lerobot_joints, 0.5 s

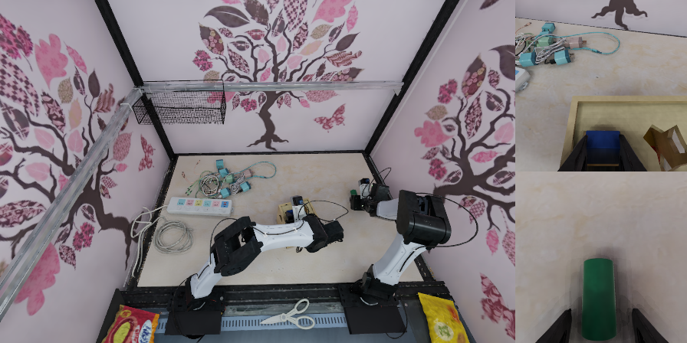R joints -18 106 41 17 -9 -10, 404 -404 18, 69 -5 -72, -7 -100 0, 56. L joints -72 120 95 -58 -61 -83, 264 -51 151, 85 21 -48, 24 -97 -1, 28. Camera -139 85 884, 65 -1 -76, -2 -100 -1
{"right_j1.pos": -17.9, "right_j2.pos": 105.8, "right_j3.pos": 41.5, "right_j4.pos": 17.1, "right_j5.pos": -9.2, "right_j6.pos": -10.2, "right_grip.pos": 60, "left_j1.pos": -72.3, "left_j2.pos": 120.3, "left_j3.pos": 94.8, "left_j4.pos": -58.1, "left_j5.pos": -60.6, "left_j6.pos": -82.6, "left_grip.pos": 30}

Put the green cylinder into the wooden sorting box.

{"right_j1.pos": -17.9, "right_j2.pos": 105.8, "right_j3.pos": 41.5, "right_j4.pos": 17.1, "right_j5.pos": -9.4, "right_j6.pos": -10.2, "right_grip.pos": 0, "left_j1.pos": -72.3, "left_j2.pos": 121.0, "left_j3.pos": 95.9, "left_j4.pos": -59.9, "left_j5.pos": -60.8, "left_j6.pos": -83.7, "left_grip.pos": 41}
